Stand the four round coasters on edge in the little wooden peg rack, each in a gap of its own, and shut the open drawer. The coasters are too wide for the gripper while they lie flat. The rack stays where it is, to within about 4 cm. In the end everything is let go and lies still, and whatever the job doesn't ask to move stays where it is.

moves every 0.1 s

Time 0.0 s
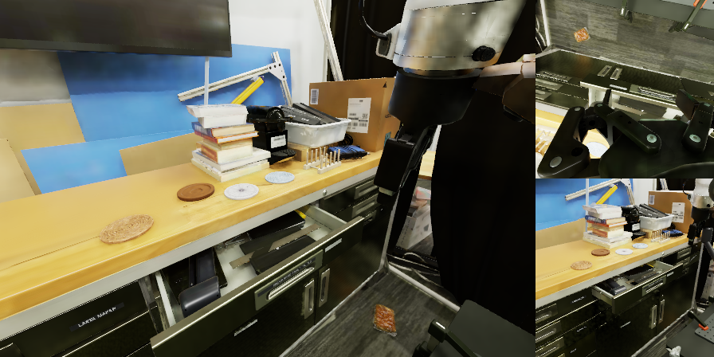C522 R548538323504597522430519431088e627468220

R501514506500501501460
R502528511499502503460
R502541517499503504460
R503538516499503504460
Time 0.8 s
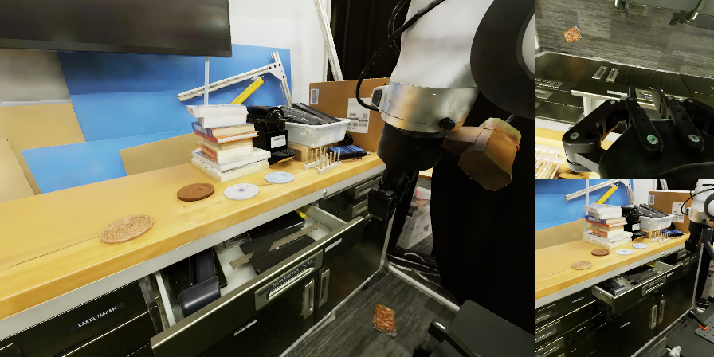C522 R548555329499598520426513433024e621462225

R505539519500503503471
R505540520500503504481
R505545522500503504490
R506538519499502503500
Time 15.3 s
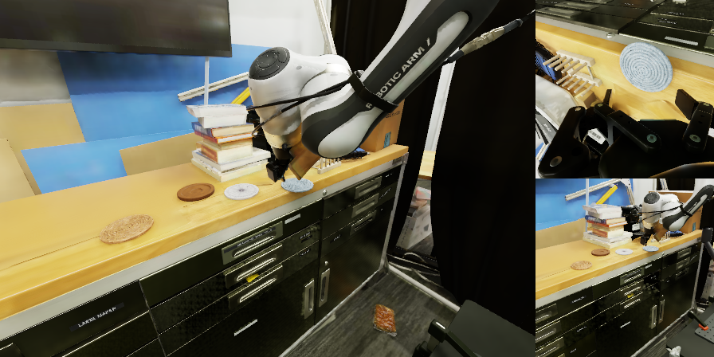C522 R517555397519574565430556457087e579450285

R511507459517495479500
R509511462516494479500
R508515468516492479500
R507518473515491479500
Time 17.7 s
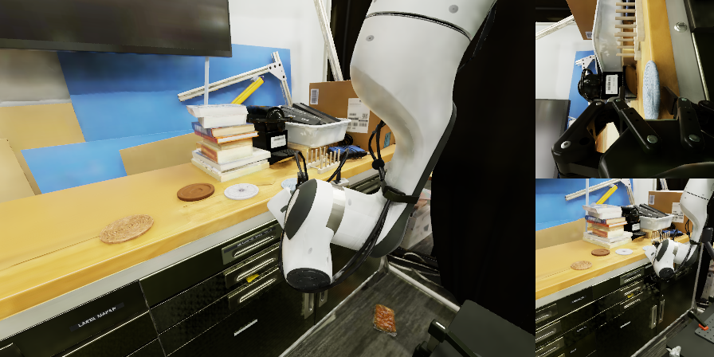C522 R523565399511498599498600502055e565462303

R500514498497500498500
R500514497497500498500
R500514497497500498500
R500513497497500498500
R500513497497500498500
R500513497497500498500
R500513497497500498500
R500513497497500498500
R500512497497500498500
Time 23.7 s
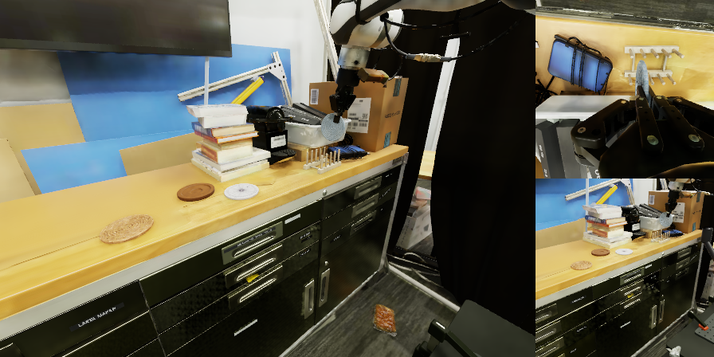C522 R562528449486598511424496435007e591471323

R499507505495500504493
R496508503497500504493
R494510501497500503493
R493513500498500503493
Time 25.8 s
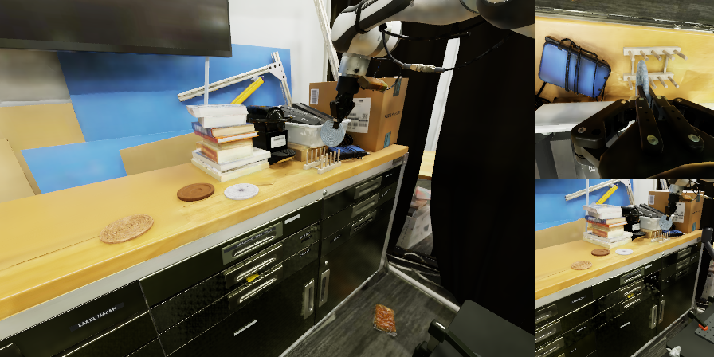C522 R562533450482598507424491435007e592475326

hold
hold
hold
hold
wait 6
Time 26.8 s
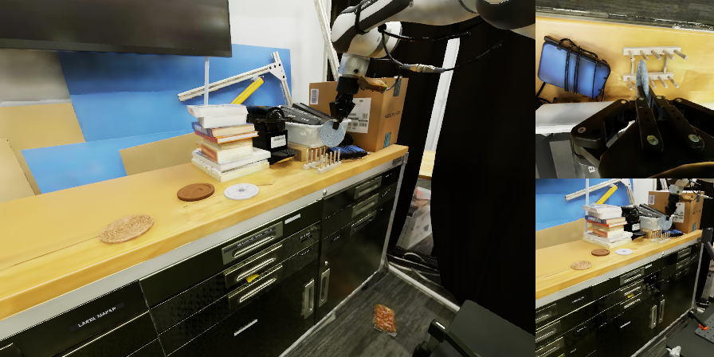C522 R561534450482598507424491435007e592475326

hold
R499503499
R498507498
R498510497
R499512496
R501514494
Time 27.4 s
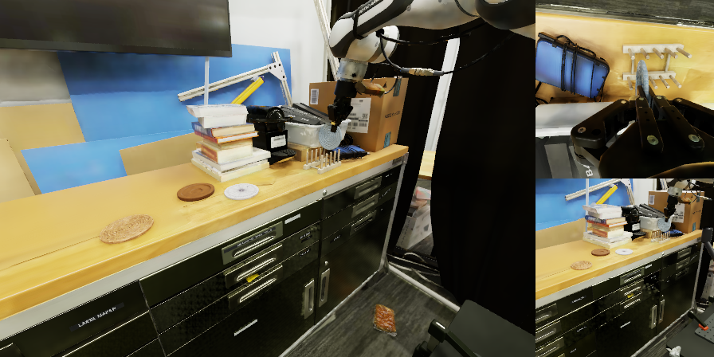C522 R560537451481598509424491435007e591475326

R503517492
R504520490
R505521489498500498493
R506522488497499498493
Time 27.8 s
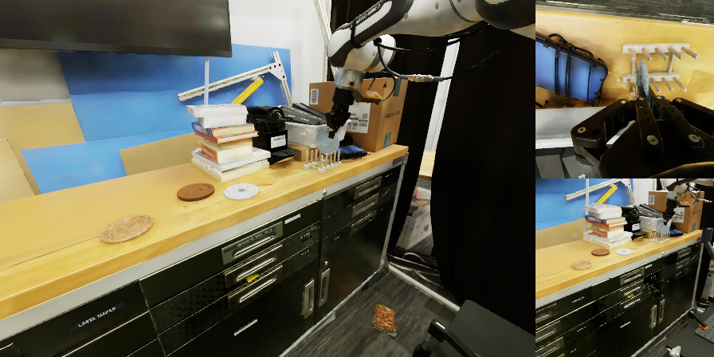C522 R559543452481598509424491435007e591475326

R506521488497499498493
R507517489498499498493
R506513490
R507508490498500498514
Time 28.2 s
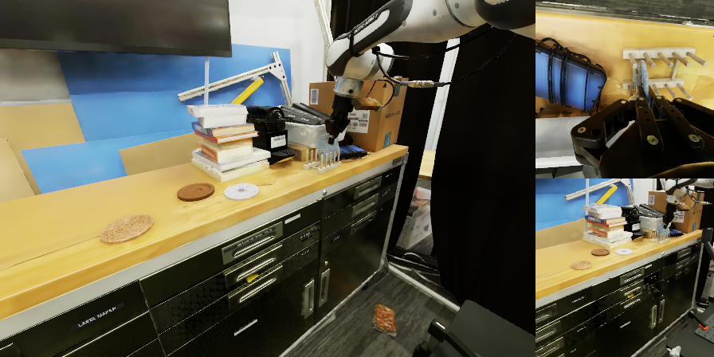C522 R558548451481598509424491435007e591475326

R507503490498500498508
R507503490498500499508
R506503491
R510486488
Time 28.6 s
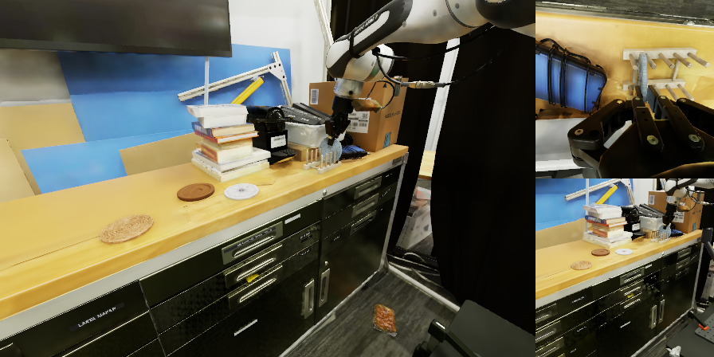C522 R559549451481598510424492436015e591474325

R513469486497499498500
R513458482497499498500
R511452478497499499500
R495465474497499499540
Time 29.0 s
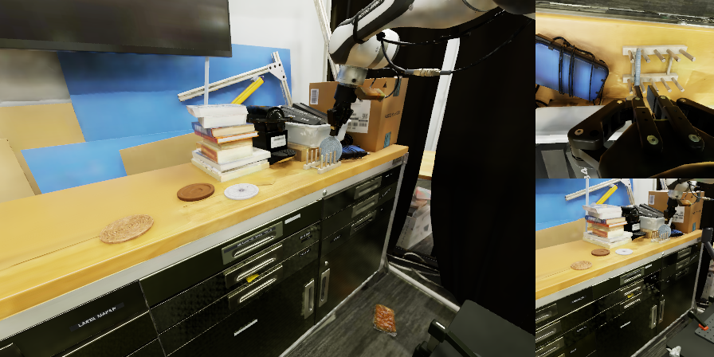C522 R560538450481597512424493436016e591471323

R481480471497500499540
R474495469497500499540
R466505467497501499534
R463508468498502499525
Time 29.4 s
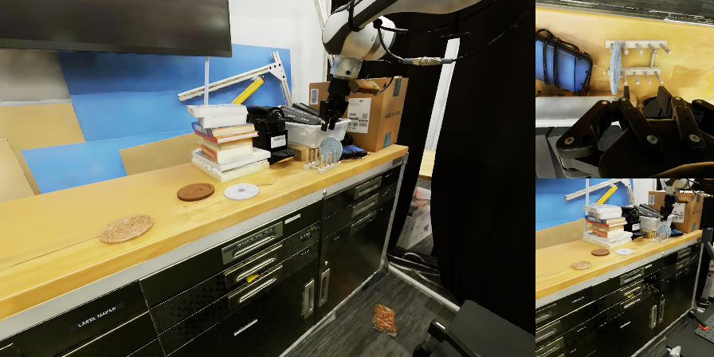C522 R550534445480597512425493434048e589467318

R461508468499503499516
R472506473499503499507
R472505473499503499500
R472506473500503499500
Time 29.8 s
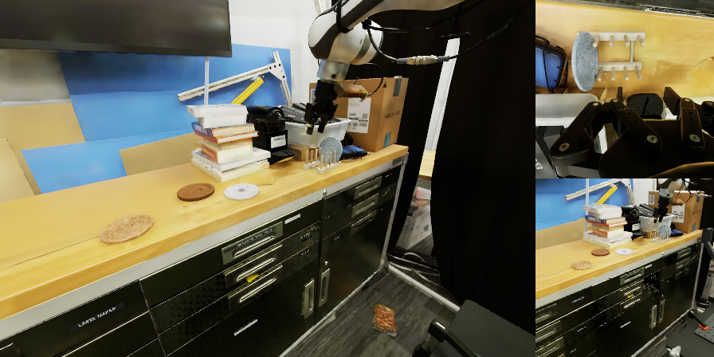C522 R539536439480597514424493435060e586464314

R467507471500503499500
R474506474499503498500
R473507473500503498500
R472508474500503498500
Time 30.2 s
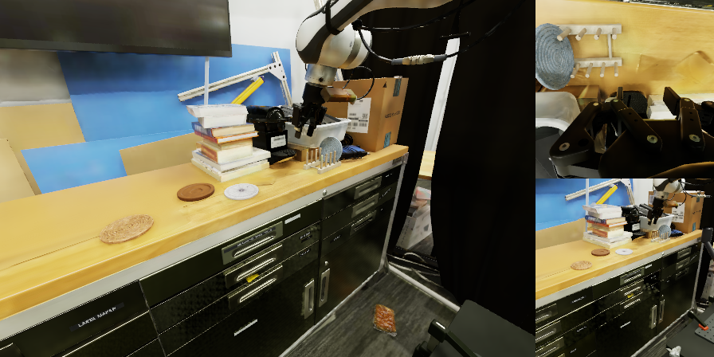C522 R528538434478596516423493436060e584462311

R468510473501503497500
R476509476500502497500
R475510476501502496500
R475512476501502496500
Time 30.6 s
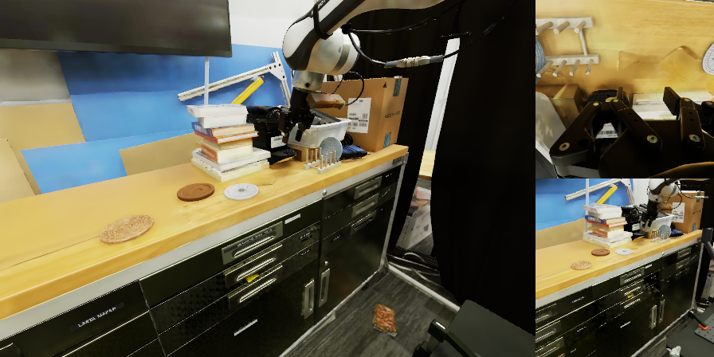C522 R517541429477596517423493437060e581461309

R472514475502503496500
R479511478501502496500
R478512478501502496500
R477513477502502496500
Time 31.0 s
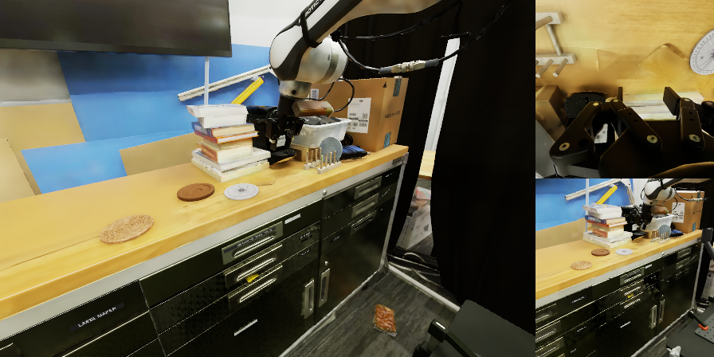C522 R507545423477595519422494438060e578460307

R472515476502503496500
R479512479502502496500
R477513478502502497500
R475513479502502497500
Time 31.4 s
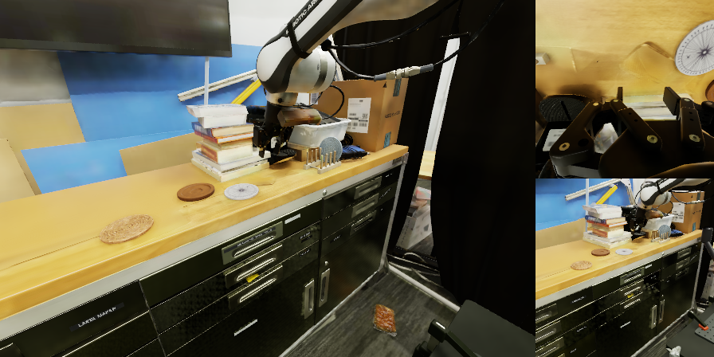C522 R498549418477595522421495439060e576460306

R471515477502502497500
R478512481502502496500
R474514483502502497500
R472516486502502497500
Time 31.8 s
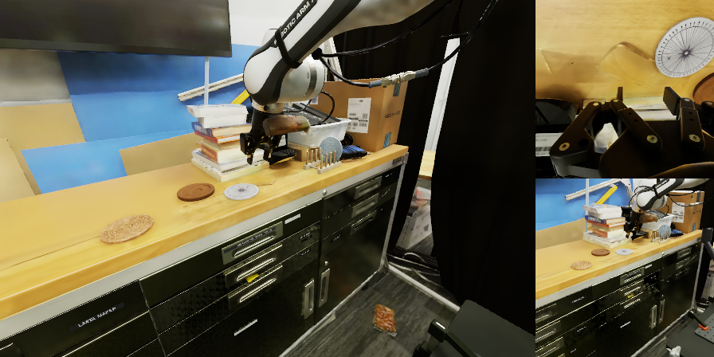C522 R488552412477594524421496439060e573460305

R469518487502502497500
R474518491501502497500
R476517494501502497500
R480515499501502497500
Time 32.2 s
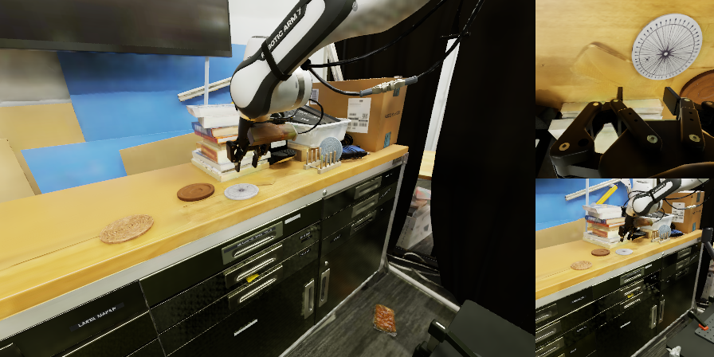C522 R480556407477594525420497440060e570462306

R482513501501502497500
R483511503501502497500
R485509505501501497500
R487508506501501497500
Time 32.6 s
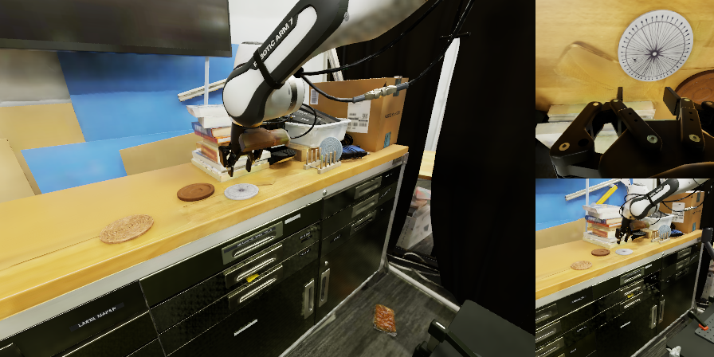C522 R475558405477594526420497440060e568463306

R489508506501501497500
R490508506501502497500
R490507506501502497500
R490507506501502497500
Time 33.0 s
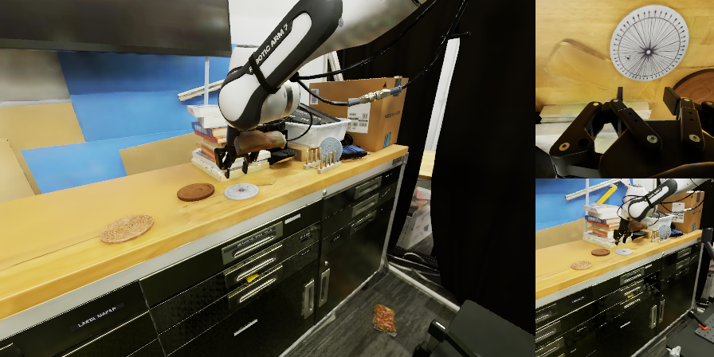C522 R472559405477594526420497440060e566464307

R492506506501501497500
R495505507501501497500
R497504508501501497500
R499504508501501496500
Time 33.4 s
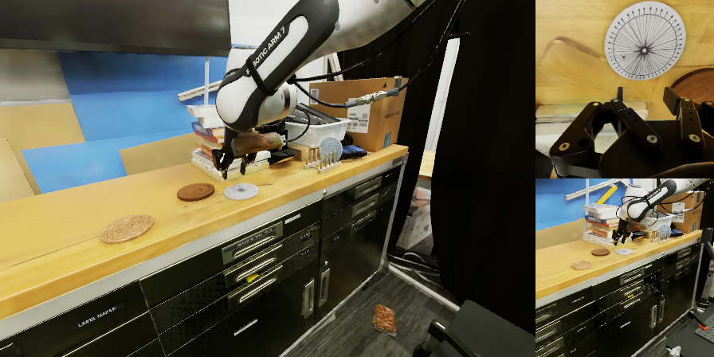C522 R471560405477594527420497440060e565465308

R499504508501501496500
R499504507501501497500
R499504506500502497500
R499504506500502497500
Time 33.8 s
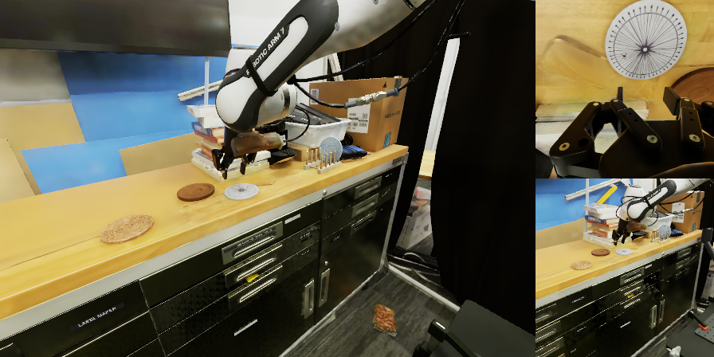C522 R470560405477594527420497440060e565465308

R499504506500502497500
R499504506500501497500
R499504506500501496500
R499504506500501496500
R500504506500501496500
R500504506500501496500
R501504506500501496500
R501504506500501496500
R497508508500501496500
R494513511500501496500
R491517513500501496500
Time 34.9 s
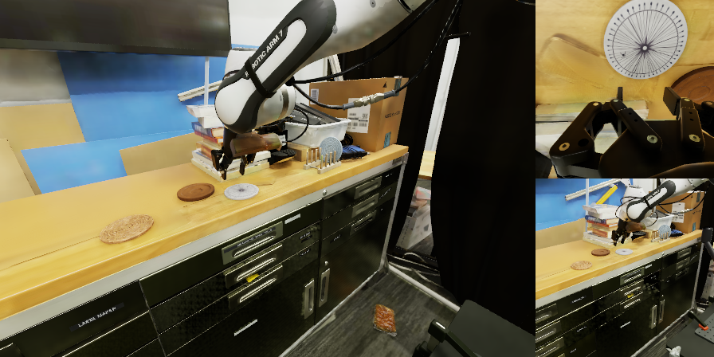C522 R470561405477594527420497440060e565466308

R490520514500501496500
R492520513500501497500
R494519511501502497500
R496518510501502497500
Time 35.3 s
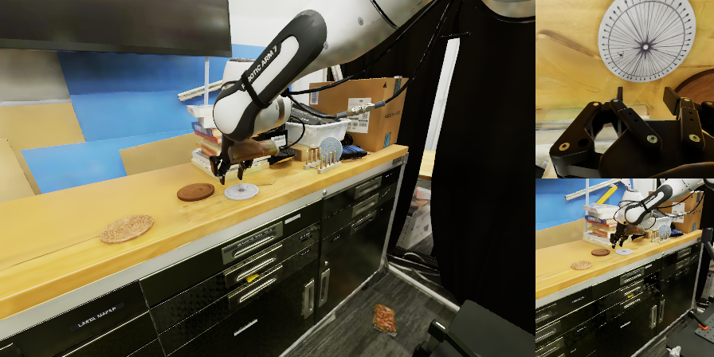C522 R468566407477594526420497440060e562469311

R498517508501502497500
R504513500501501497500
R510509492501501497500
R516506483501501497500
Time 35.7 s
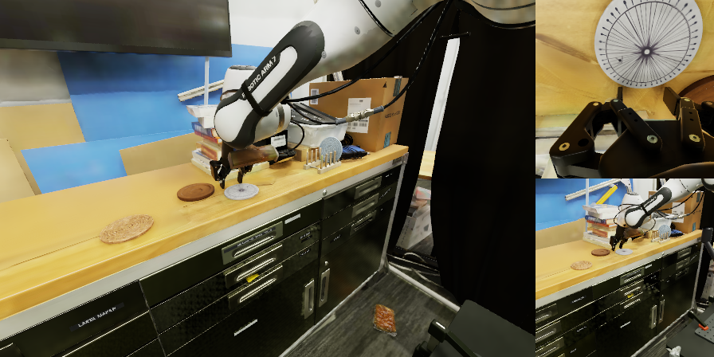C522 R467569407476593527420497440060e562469311

R522503476500501496500
R528501470500501496500
R531501467500502495500
R533501466500502496500
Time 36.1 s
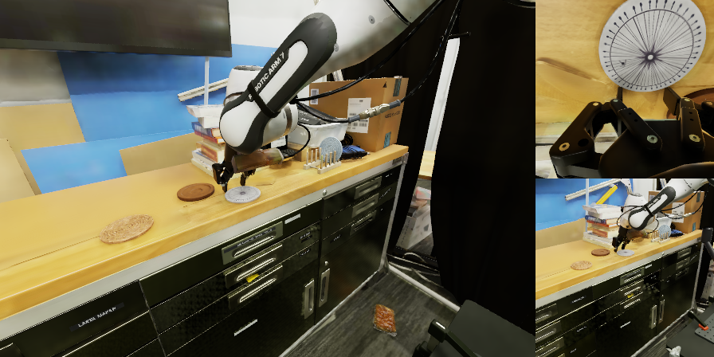C522 R471569401476593527420497440060e564466308

R533501466500502496500
R530501470500501496500
R526501475499501496500
R521501481499501496500
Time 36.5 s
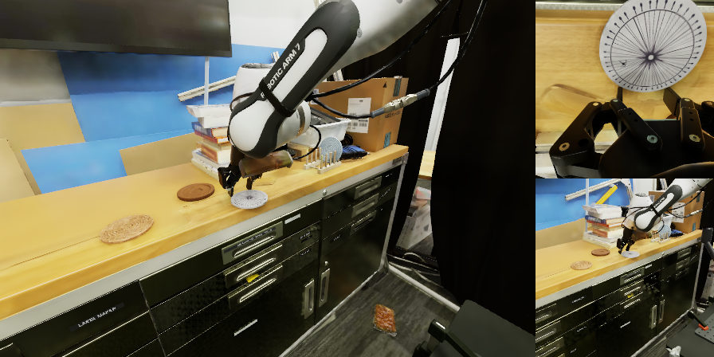C522 R476569394477593528420498441060e567461303

R517500486499501497500
R513500490499501497500
R510500493
R507487496
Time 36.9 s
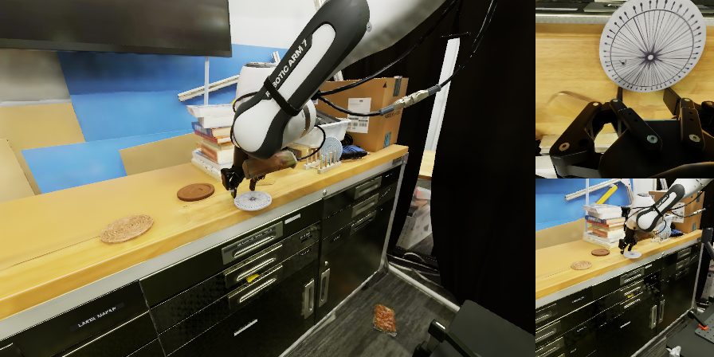C522 R478569392478593528420498441060e569459301

R505474498
R510469492496501505500
R515468485492500512500
R525473478489499517500
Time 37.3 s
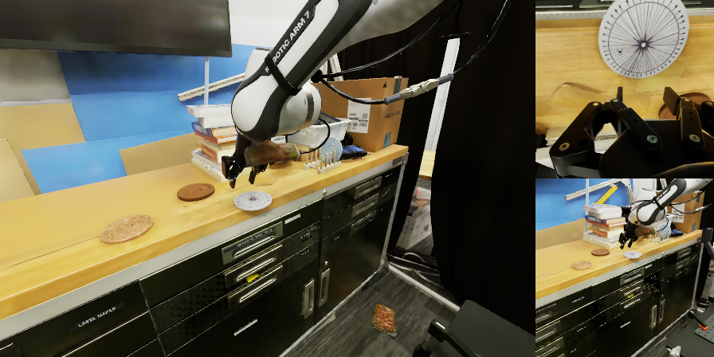C522 R479561392469592524419488443060e572457297

R532478474488498520500
R537483471489498521527
R537486468489497521527
R535490467489498522525
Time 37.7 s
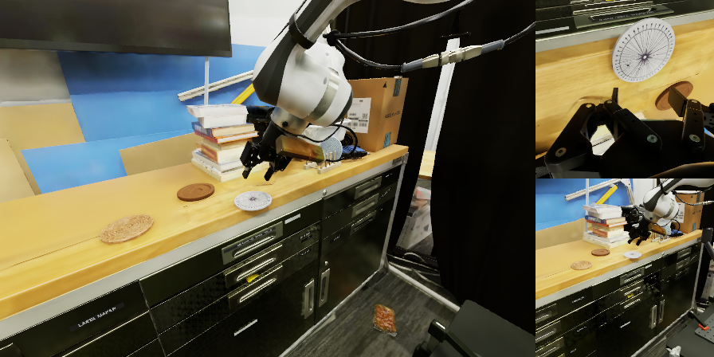C522 R490557388448584516423462449076e579452290

R532492464487497522516
R526494464487497523507
R522495466487497524500
R517498469487498525500
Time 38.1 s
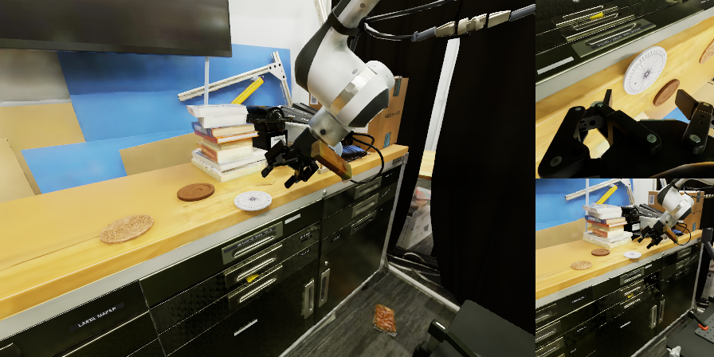C522 R502558381430571509433439458087e583449284

R513500472487498526500
R507502476487499526500
R503503479488500527500
R495505484488502528500
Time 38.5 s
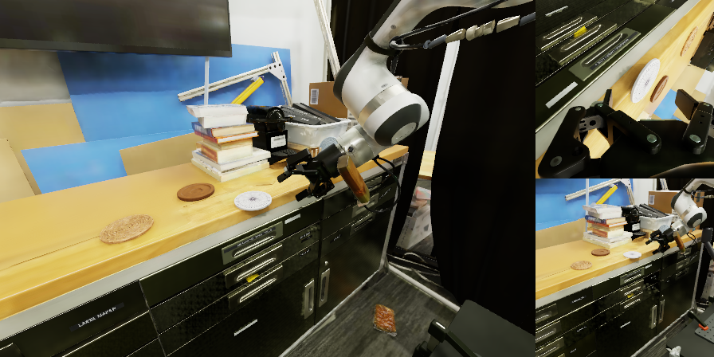C522 R509562376416554505447420471087e586450286

R489508487488503528500
R483509492489503528500
R478508496490504529500
R471505500490505530500
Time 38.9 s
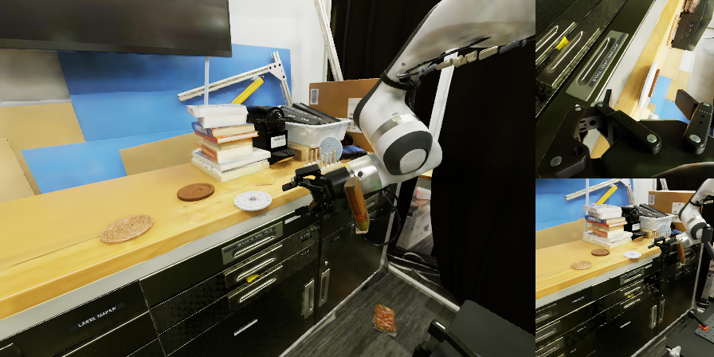C522 R508568373407535509464408486087e587453295

R467502503491506530500
R465497506492505528500
R466491507495504525500
R467486509497503522500
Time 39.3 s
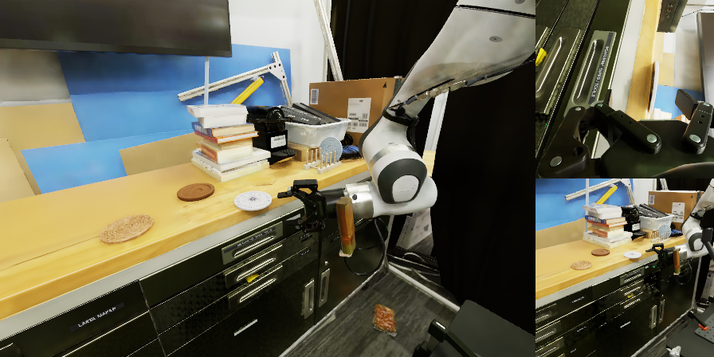C522 R503573373403517516482402498087e588458306

R468482510498502520500
R472479509500500516500
R474479508501498514468
R475478508502498512468
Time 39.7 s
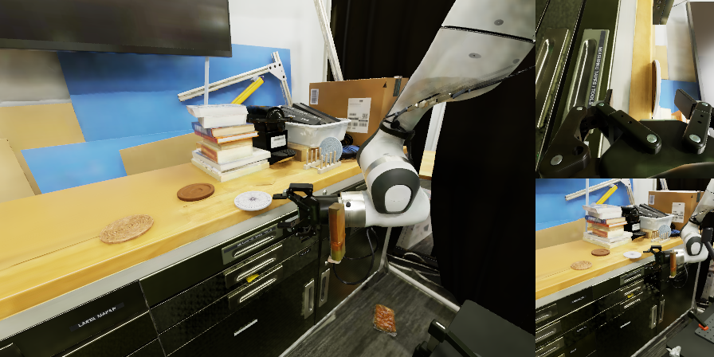C522 R499574374402510519490401502080e588461310

R475477508502498511470
R474478507502498511480
R474478506502497511489
R476479505502497510500
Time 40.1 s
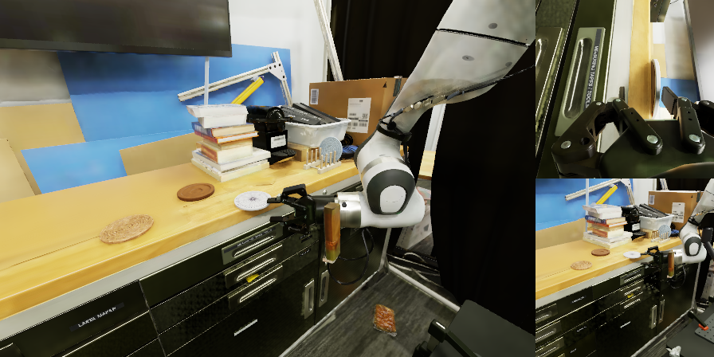C522 R497574375402509520492400503055e587462311

R479480505503497510500
R481479505503497509500
R482479504503497509500
R482479504503497509500
R482479504503497509500
R482479503503496509500
R482479503503496509500
R482479503503496509500
R482479503503496509500
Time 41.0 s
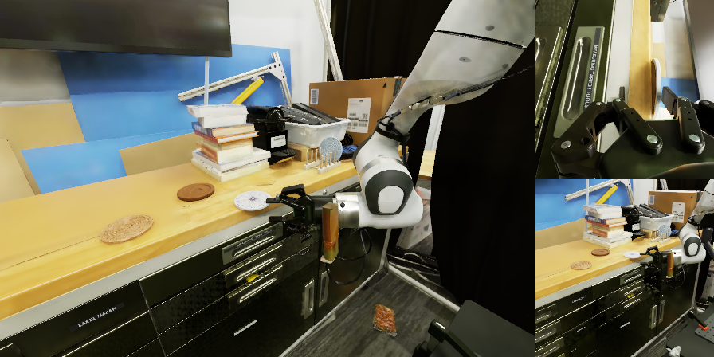C522 R496573375402507520493400502055e587462312

R482479503503496509500
R485483503502497508500
R490489501501498505500
R496495500501498503500
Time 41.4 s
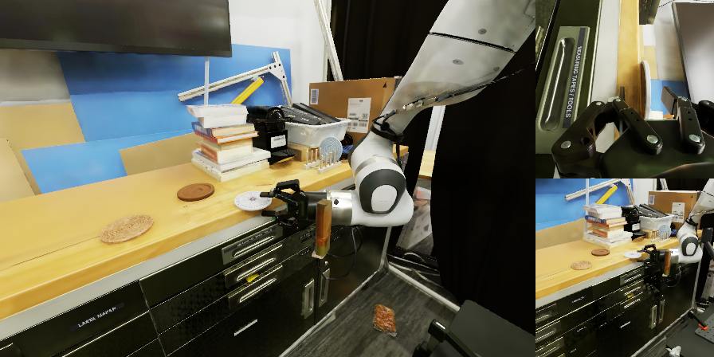C522 R492569376402502518499400501055e587463313

R499496499
R500496499
R501496499
R501497499
R501497498
R501497498
R501497498
R501497498
R501496498
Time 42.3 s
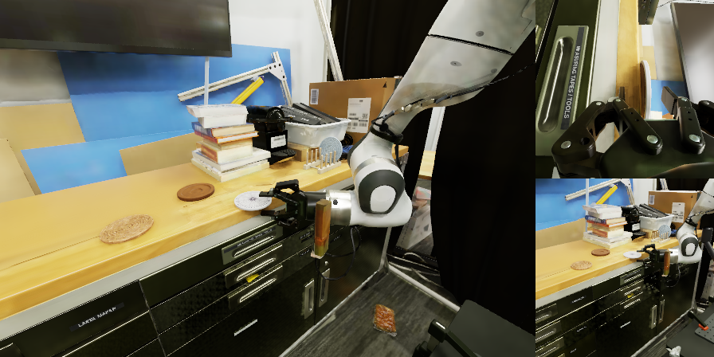C522 R492569376402501518499400500055e587464314

R501497498
R502498498
R502499498
R502499498
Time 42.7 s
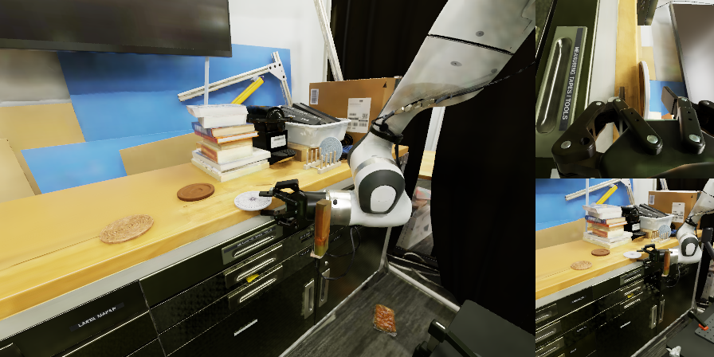C522 R491569376402500517500400500055e587464314

R502499499
R502499499500500500460
R502499500500500500460
R502499500500500500460
